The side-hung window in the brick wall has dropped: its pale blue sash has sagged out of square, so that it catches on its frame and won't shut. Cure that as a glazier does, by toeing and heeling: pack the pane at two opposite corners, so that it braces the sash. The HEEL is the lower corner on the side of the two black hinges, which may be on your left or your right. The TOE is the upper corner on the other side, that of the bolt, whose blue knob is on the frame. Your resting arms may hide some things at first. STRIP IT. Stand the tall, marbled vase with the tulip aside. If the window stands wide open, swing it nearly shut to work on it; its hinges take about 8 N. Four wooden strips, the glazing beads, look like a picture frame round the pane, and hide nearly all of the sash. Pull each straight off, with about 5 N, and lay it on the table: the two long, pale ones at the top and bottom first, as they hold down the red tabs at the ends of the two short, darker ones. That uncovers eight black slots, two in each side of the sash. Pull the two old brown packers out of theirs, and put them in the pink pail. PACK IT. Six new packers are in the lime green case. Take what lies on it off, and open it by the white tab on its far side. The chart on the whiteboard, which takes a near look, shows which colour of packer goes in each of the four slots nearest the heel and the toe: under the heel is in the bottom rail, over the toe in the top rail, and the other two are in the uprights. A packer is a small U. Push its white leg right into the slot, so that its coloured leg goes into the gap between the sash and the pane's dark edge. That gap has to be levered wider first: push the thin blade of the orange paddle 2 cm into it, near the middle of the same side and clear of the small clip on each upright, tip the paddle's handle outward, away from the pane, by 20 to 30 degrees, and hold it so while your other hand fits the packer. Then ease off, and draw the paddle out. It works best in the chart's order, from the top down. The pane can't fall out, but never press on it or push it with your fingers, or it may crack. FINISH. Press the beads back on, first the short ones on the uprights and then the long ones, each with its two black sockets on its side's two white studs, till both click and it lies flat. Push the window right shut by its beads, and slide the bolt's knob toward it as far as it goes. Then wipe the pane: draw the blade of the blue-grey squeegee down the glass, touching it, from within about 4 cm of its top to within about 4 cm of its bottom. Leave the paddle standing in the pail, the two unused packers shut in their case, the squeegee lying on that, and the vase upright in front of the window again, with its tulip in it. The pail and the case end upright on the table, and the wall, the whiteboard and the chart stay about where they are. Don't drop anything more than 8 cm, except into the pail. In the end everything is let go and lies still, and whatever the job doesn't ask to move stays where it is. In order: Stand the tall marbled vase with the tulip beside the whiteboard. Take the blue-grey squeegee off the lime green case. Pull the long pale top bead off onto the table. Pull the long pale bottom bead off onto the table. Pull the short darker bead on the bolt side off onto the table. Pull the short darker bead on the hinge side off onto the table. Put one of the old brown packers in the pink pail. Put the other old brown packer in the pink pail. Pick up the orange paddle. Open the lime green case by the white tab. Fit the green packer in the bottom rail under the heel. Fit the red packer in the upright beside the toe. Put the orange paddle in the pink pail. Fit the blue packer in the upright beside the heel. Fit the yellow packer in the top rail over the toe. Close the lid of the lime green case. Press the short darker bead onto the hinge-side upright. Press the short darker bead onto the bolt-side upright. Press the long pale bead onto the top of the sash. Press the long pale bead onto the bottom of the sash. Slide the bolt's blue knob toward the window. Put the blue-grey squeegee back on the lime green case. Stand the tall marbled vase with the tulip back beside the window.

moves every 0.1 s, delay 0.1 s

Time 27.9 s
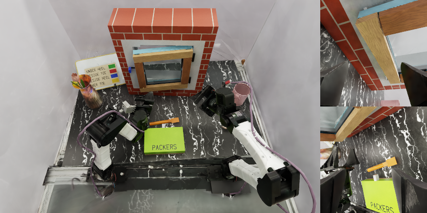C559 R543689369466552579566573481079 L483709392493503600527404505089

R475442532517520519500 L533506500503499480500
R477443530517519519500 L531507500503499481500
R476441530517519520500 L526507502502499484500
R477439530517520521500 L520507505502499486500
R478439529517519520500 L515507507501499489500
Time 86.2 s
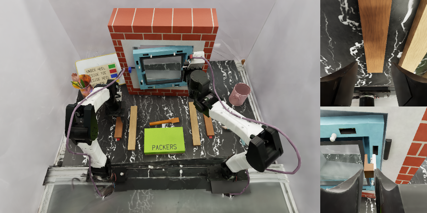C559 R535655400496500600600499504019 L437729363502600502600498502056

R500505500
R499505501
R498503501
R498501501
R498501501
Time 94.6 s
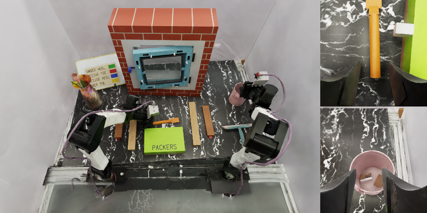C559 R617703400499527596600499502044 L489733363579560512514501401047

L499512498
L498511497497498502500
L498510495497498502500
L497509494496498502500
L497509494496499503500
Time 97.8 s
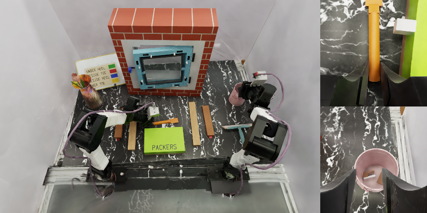C559 R613702399498530595600499502044 L488736361577563512516500401018

R472506485485502500500 L504471505501499495490
R473510485482503500500 L505466509502498492490
R466507484480503499500 L504462511503496489490
R473498489486502499500 L506462513505497489490
R475494489487503499500 L504462514505495486490
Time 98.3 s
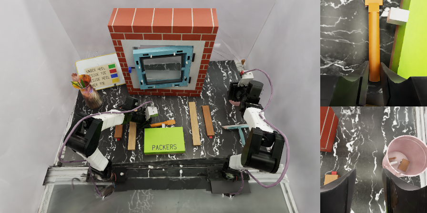C559 R596703393495547588600500505044 L484734358573567512522493403018

R475497487485504499500 L502464513505493485490
R467498485483504499500 L498465513504490484490
R472496489487503499500 L504464515506493484490
R474497487487504499500 L506461518508493483490
R474499486485505499500 L505460520509493483490
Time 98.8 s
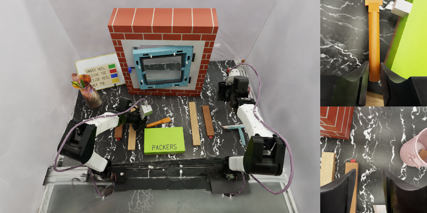C559 R583702389495560580600499507044 L479731356573566518535486407018

R467498485484505499500 L501460519508491482490
R473498489487503499500 L505460520510494483490
R475505488485504499500 L505459520510494483490
R474510486482505498500 L505459519510494483490
R466510485481505498500 L501458519510491482490
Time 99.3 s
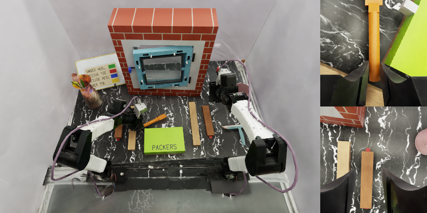C559 R570701383496572569600500505044 L474729356572564527550479416018

R472506488485503498500 L504459519511494483490
R475507486485505498500 L504459519511494484490
R474508485484505498500 L503458520511494484490
R466508485482505497500 L499458518510492483490
R472507488485503498500 L502460519511495485490
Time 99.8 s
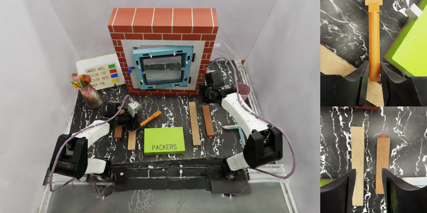C559 R557702378496582557600501506044 L470726356571561536561473425018

R474509486484504497500 L501459518511495485490
R474509484484504497500 L501459518511495485490
R466509484482504497500 L497458517511492485490
R471509486485502497500 L501459517512495486490
R473510485485503496500 L501459517512495486490
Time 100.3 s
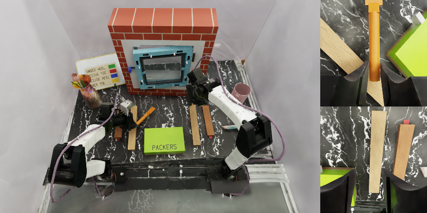C559 R543704374496590543600502506044 L465723356568558545570466437018

R472511482484503496500 L498460517511494487490
R464511482482503497500 L494460516511492487490
R471510484485502497500 L498461517512495488490
R472513482483502497500 L497462515511495489490
R472513480482502497500 L496464514509494489490
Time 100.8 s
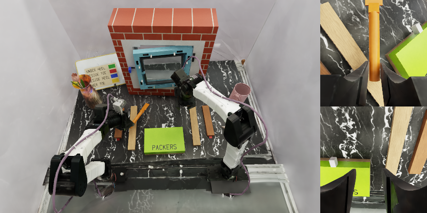C559 R529707369497596529600501506044 L460719357564554554576460449018

R464513480481502498500 L492463513509492489490
R471513481484501498500 L495464512510495490490
R471515478483501497500 L494465512509494490490
R471513478482502497500 L493466511508493490490
R463514479481502497500 L490466510507491490490
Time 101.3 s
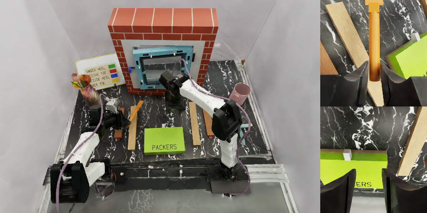C559 R517710365497599514600502506044 L456716357560551562580453462018

R473514481483501497500 L494467511509494492490
R478519477483501496500 L493466511509494492490
R485518478485501496500 L492467511508494491490
R484517482487501496500 L490467511508492491490
R487516486488501496500 L493467511509494493490
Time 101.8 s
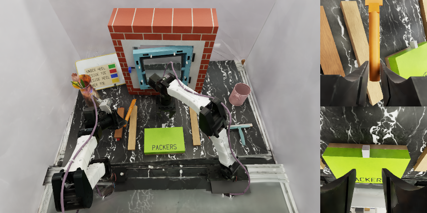C559 R505715361497600500600503504044 L450713357551551569581446480018

R492518487490501496500 L499469511511499495490
R498517488492501497500 L502471511512502496490
R502516490494501497500 L503472513512504497490
R503518491495500497500 L503471513513504497490
R502517493496500497500 L504471513514505498490
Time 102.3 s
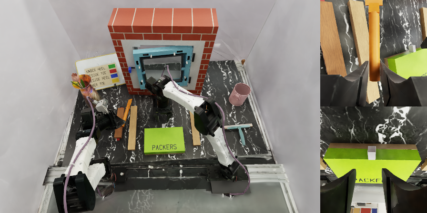C559 R502719358498600494600502504044 L448712356549552570581443485018

R501516494497500498500 L504471514514505498490
R500515494497500498500 L505471514514505498490
R501514494497500498500 L505471513514505498490
R500510495497500498500 L504473513513504499490
R500507495497499498500 L503478511511503500490
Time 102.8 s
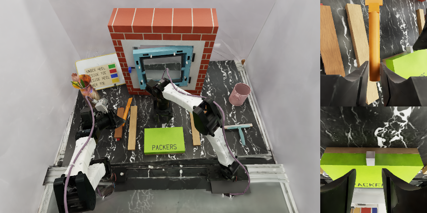C559 R503723358499600493600502503044 L449710357551548571580442482018

R501506494497499498500 L502486507507502500490
R501506494497499498500 L501495504503501500490
R502506494497500498500
R502505494497500498500
R503505495497500498500 L499503500
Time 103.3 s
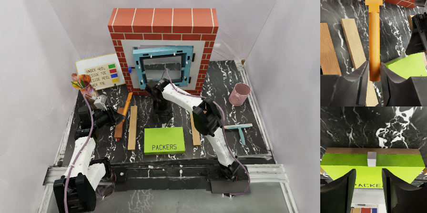C559 R502724358498600493600502504044 L450705360553541574579444475018

R502505497498500498500 L499503499
R502505498 L499503499
R502504498 L499503499
R502502499 L499503499
L499502499
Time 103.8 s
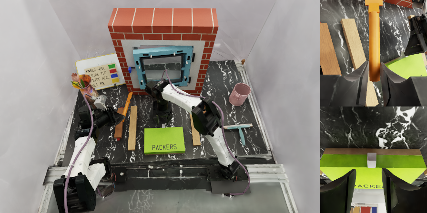C559 R502725357499600492600501504044 L450705360553541574579444475018

L499502499
L499502499
L499502499
R501505499
R501510498
R500515498
R498517500
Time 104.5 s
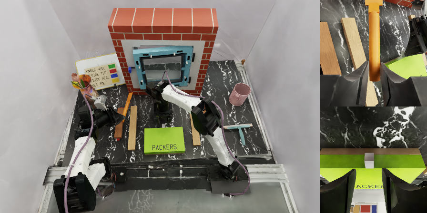C559 R503727356501599490600499504044 L449705359553542574579443475018

R494516503502500502500
R494516504503499503500
R494512503503499503500
R494508503502499503500
R494502503502500503500
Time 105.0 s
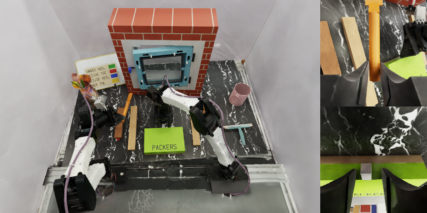C559 R504732355502599489600498504044 L449705359553542574579443476018

R494500503502500502500
R495500503502500502500
R495500503502500502500
R495500503502500502460
R497500503501500502460
R499500502501500501467
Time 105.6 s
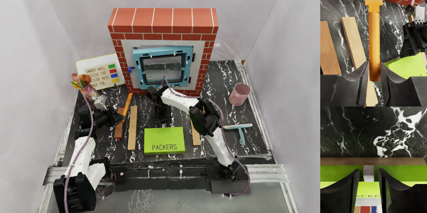C559 R503733355501600490600500504024 L449705359553542574579443476018

R500499501501500500485
R501499501500500500484
R501499501500500500484
R501486497
R501474493502500500490
R501462488503500501490
R501450483504500501490
R502441476504500501490
R503435469503500501490
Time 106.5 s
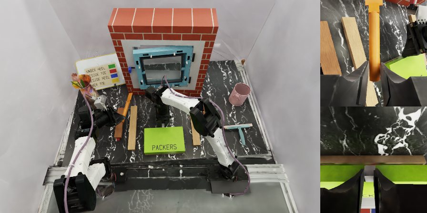C559 R502730355501600494600499504016 L449705359553542574579443476018

R504436461
R504440456500501501490
R504445450
R505449445498500501490
R505455440495500501490
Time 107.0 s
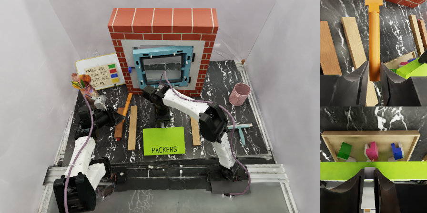C559 R502715348501600503600498504016 L449705359553542574579443476018

R506461436492500501490
R505467433487500501490
R506473431483500501490
R505480428479500500490
R505484424476499500490
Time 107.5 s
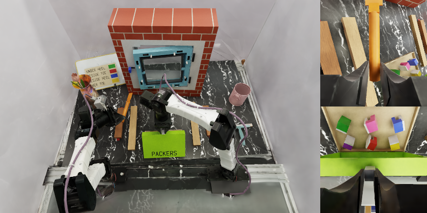C559 R503705335501600506600499504016 L449705359553542574579443476018

R505489419471499499490
R505492428472499499490
R505497425468500498490
R505503430467500498490
R504507434467500497490
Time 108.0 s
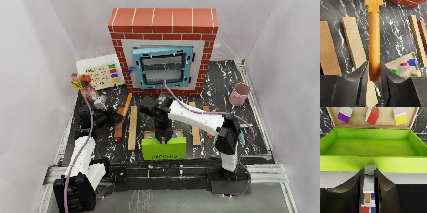C559 R503701320498600493600502505016 L449705359553542574579443476018

R504508444471500497490
R503506462479500497490
R503505471483500497490
R503505475485500498490
R503505474485500498490
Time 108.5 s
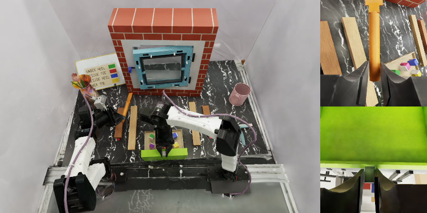C559 R503703306499596471600502504016 L449705359553542574579443476018

R503505474485499498490
R503504478487499498490
R503503480487499498490
R503503479487499498490
R503503480487499498490
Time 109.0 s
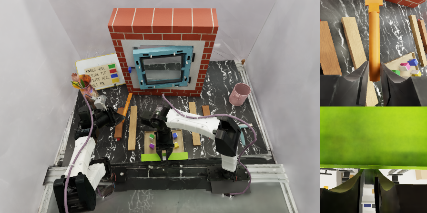C559 R504705301499593463600502504016 L449705359553542574579443476018

R502502482489499498490
R502501485490499498490
R502500487491499498490
R503499488492499498490
R502499489492499498529
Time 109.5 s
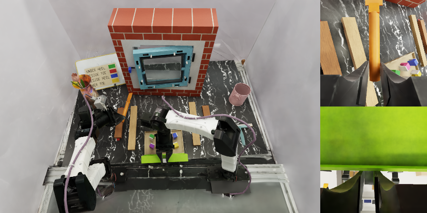C559 R504706299500591459600502504016 L449705359553542574579443476018

R502498489492499498529
R502498490493499498527
R504497495497499499500
R504497499
R504498501
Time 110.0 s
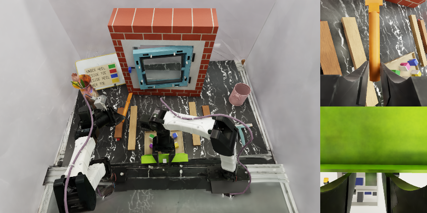C559 R503706296501587452600501504044 L449705359553542574579443476018

R503498502
R502498503
R501499503
R501499503
R501499503
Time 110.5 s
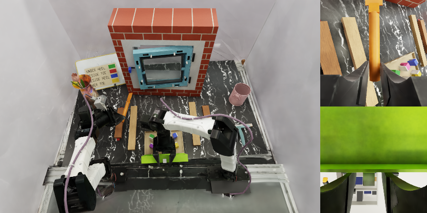C559 R504706296502587451600500504044 L449705359553542574579443476018

R500498502
R500498502
hold
hold
hold
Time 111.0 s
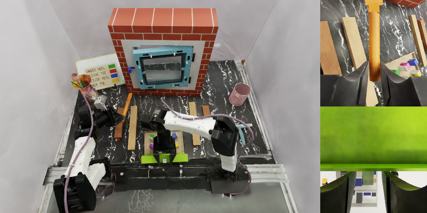C559 R504706296502588453600501505044 L449705359553542574579443476018

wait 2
R499496510
R499491519
R506490531503499500500
R513491540506499500500
R525500540509497498500
R532504538512495498500
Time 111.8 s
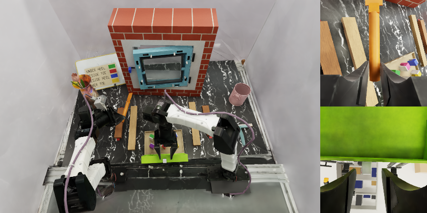C559 R506702304499590456600503504044 L449705359553542574579443476018

R534503535514494499500
R537501534515493500500
R538501535515493501500
R536504536515493501500
R536506537515493500500
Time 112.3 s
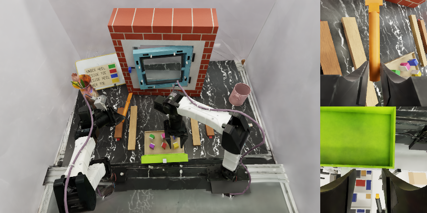C559 R519701316501595470600502509044 L449705359553542574579443476018

R533507539516493501500
R530506538516493501500
R521506531513494501500
R517506527512495501500
R513506525510495501500
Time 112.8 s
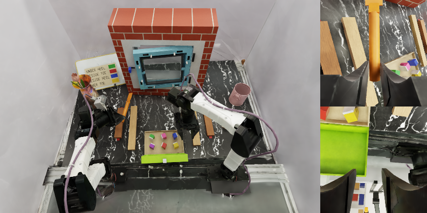C559 R531701327501599485599501515044 L449705359553542574579443476018

R513507524510496501500
R512505523509497501500
R509505521508497501500
R507504519507498501500
R506505518507498501500
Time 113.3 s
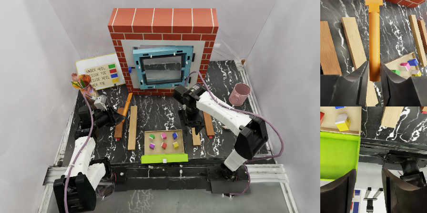C559 R537702331501600492598500518044 L449705359553542574579443476018

R506505516507499501500
R506505516507499501500
R505504516506499501500
R502504515505499500500
R500505512504499500500
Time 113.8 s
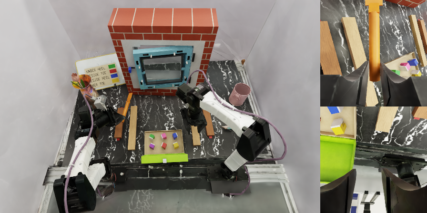C559 R540702334501600496598500520044 L449705359553542574579443476018

R499505511504500500500
R498504510503500500500
R498504510503500500500
R498504508
R499504507
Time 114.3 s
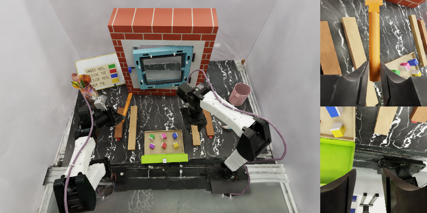C559 R540702335501600498598500521044 L449705359553542574579443476018

R499503504
R500503502
R500503500
R500503499
R500502499
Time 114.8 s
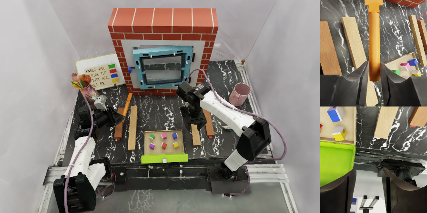C559 R539703337500600500598500521044 L449705359553542574579443476018

hold
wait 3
R486503500500505501500
R472507501499510501500
R458511502500514501500
R462506503501512502500
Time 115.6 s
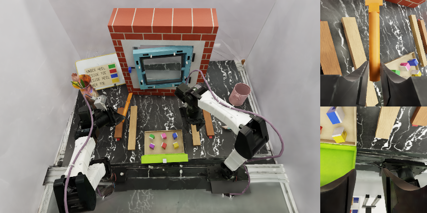C559 R537705337503600497598498517044 L449705359553542574579443476018

R458502506503514504500
R456500508504516504500
R448502508503519504500
R458502505502515503500
R458502505502515503500
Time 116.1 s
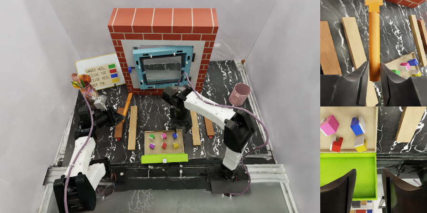C559 R523710338503600497600497504044 L449705359553542574579443476018

R457500506503517504500
R449501506503519504500
R460501503502514503500
R459502502502515503500
R458501504502516503500
